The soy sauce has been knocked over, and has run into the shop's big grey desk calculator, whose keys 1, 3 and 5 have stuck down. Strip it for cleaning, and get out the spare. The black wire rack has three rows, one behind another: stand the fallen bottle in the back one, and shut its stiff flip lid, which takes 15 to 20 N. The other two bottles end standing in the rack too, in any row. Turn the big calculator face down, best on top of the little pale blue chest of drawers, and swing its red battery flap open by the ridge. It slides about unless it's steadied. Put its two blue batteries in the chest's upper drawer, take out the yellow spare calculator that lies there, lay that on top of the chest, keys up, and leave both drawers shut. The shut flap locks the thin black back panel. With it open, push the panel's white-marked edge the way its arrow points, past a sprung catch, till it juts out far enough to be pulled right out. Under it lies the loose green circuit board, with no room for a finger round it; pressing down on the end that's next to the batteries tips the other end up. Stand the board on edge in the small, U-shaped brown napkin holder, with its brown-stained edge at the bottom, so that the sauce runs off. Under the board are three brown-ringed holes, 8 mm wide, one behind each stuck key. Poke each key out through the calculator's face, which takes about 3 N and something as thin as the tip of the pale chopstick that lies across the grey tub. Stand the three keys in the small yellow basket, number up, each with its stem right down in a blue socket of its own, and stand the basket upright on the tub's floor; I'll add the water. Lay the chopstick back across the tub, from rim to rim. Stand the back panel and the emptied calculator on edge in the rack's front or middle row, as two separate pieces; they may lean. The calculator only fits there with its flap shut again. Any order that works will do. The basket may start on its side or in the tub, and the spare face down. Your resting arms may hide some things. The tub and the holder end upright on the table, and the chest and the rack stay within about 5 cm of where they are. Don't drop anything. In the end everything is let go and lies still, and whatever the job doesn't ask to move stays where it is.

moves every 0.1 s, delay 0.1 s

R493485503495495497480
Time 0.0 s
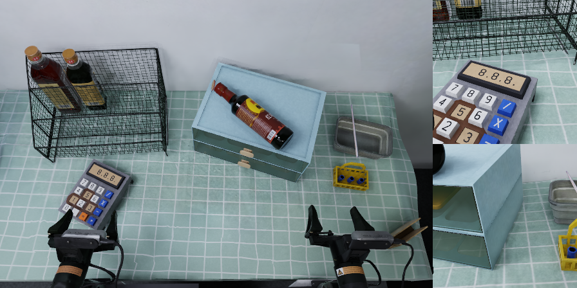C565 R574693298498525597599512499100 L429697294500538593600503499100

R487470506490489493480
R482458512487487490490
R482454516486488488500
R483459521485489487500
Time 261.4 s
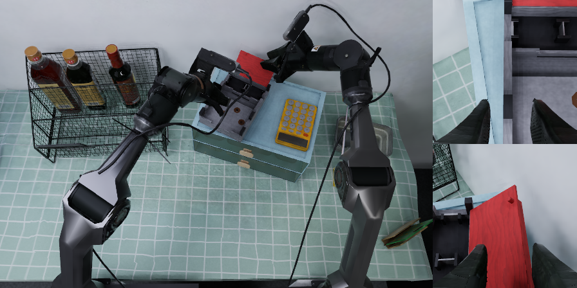C565 R534667389434560545554497584029 L500672368525582552589502454025

hold
hold
hold
L502506504
L504513508
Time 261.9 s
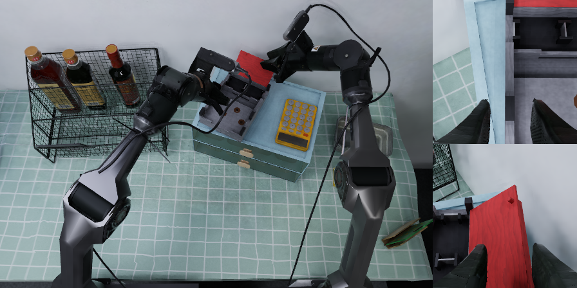C565 R534667389434560545554497584029 L499672368525582551589502454025

L506517511
L507517513
L505510510
L504508507
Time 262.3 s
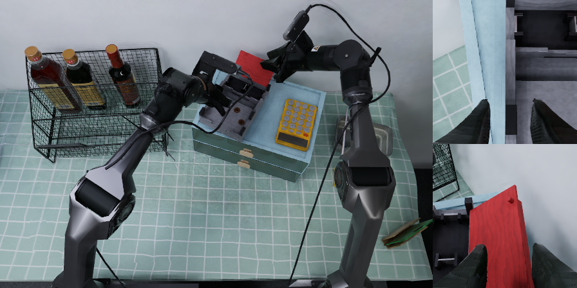C565 R534667389434560545554497584029 L501679370524583550588502453025

L502506504
L501509503
L501507501
L501504501
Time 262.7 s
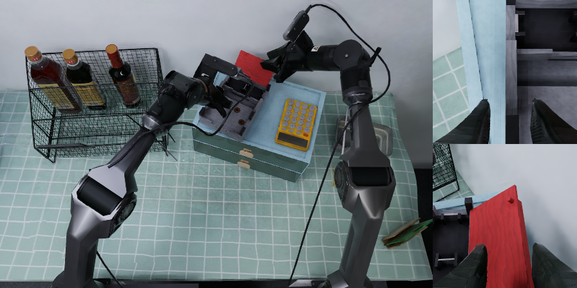C565 R534667389434560545554497584029 L501682371525583550589502453025

L501503501
L500504501
L500504500
L500501500
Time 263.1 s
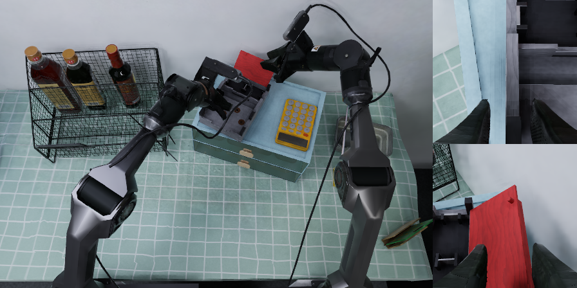C565 R534667389434560545554497584029 L501685372525583550589502453025

hold
hold
hold
hold
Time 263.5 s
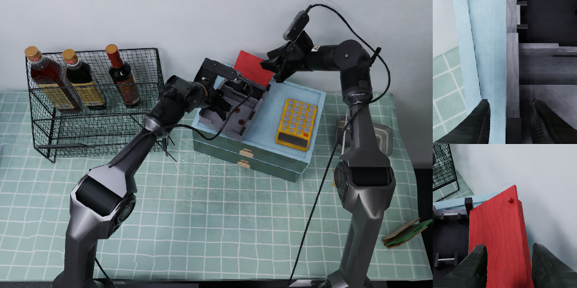C565 R534667389434560545554497584029 L501685372525582551589502454025

hold
hold
hold
hold
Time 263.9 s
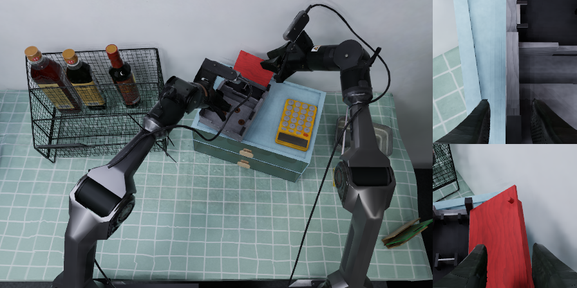C565 R534667389434560545554497584029 L501685371525582551589502454025

hold
hold
L501499501500500499475
L500499500500500499475
L501499500500500499489
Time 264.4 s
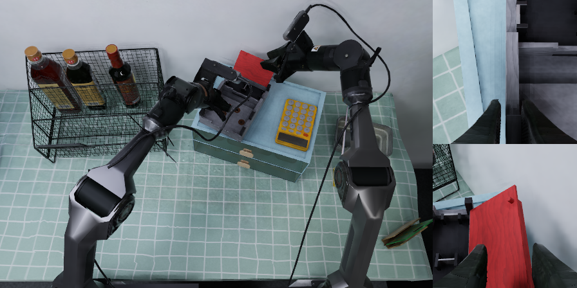C565 R534667389434560545554497584029 L501685371525582551588501453010

L500499500500500500493
L500499500500500500493
L500499500500500500493
L500499500
L500500500
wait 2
R500502500500500500520
R500505500500500500520
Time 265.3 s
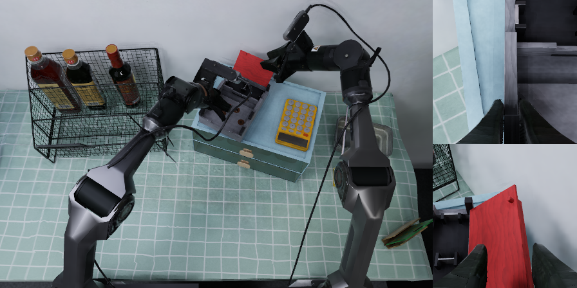C565 R534667389434560545554497584034 L501685371526582551588501453008

R500512501499500498510
R500517501498500496500
R500519502497500494500
R500524502496500493500
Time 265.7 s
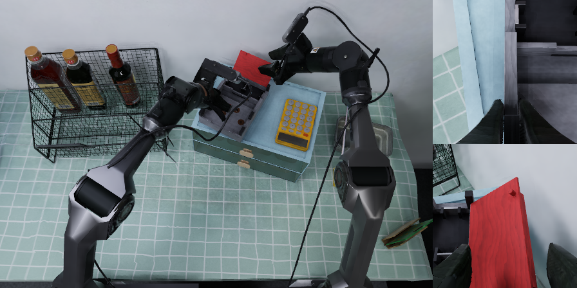C565 R534669389435562544554497584049 L501685371526582551588501453008

R499520501497500494500
R497512499498500497500
R493508492497500496500
R490508485496500494500
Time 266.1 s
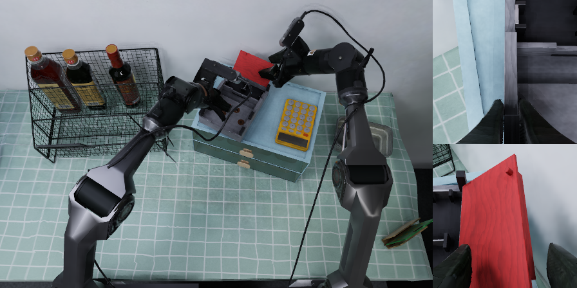C565 R535674389438566543554496584049 L501685371526582551588501453008

R488501481496500494500
R488493481498500495500
R484492476496499499500
R481493473494499502500
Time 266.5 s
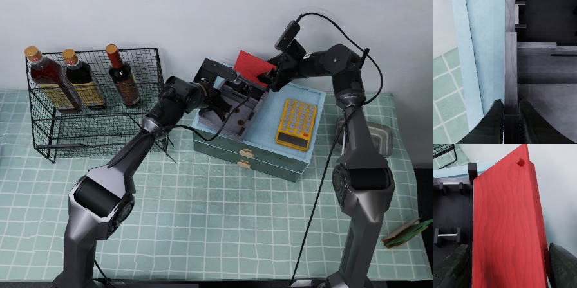C565 R534673385443570543555494583049 L501685371526582551588502452008

R479497471490498506500
R478502469487498509500
R476508470484498513500
R473512470482498516500
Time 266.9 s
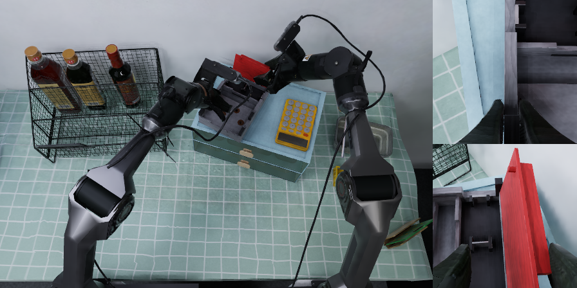C565 R530669379439568541556501583049 L501685371526582551588502453008

R475516472482498515500
R477517474483498514500
R482517478487498508500
R484521480490497503500
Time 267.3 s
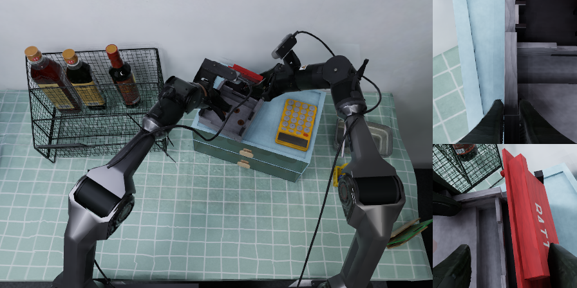C565 R525673373429563531555523580049 L501685371526582551588501453008

R487524483491496499500
R488526486492495497500
R490521489494496497500
R493519490495496497500
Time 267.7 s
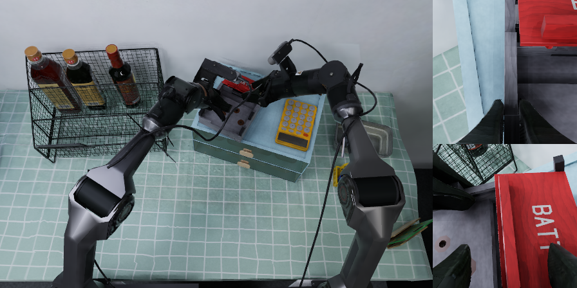C565 R523676370428564527554527580049 L501685371526582551588501453008

R494517491495497497500
R495517492495497498500
R495516492495497498500
R495516492495497498500
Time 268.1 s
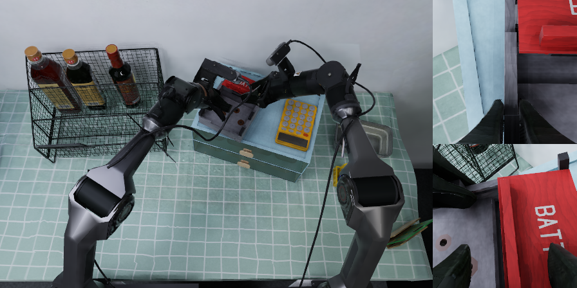C565 R523677370428564526553527580049 L501685371526582551588501453008

R496514493496497498500
R498510495497498499500
R500492494499500501500
R502474494500500503500
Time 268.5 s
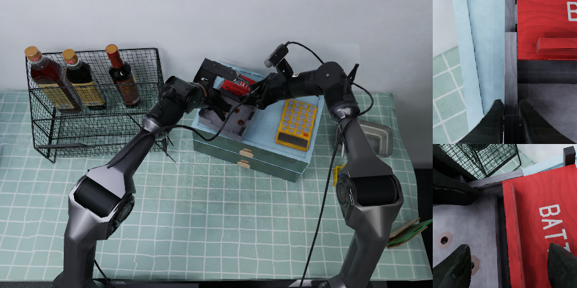C565 R522678369428565525553528580049 L501685371526582551588501453008

R513470488503501502500
R523467487507502501500
R528466490511503500500
R523472497511503500500
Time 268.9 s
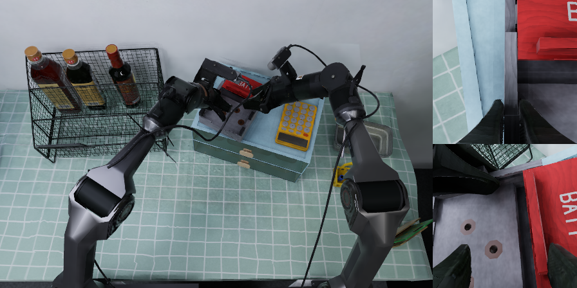C565 R524675364428565522551530580049 L501685371526582551588501453008

R520476499510503501500
R518479499509502501500
R518478499509503501500
R517477500509503501500
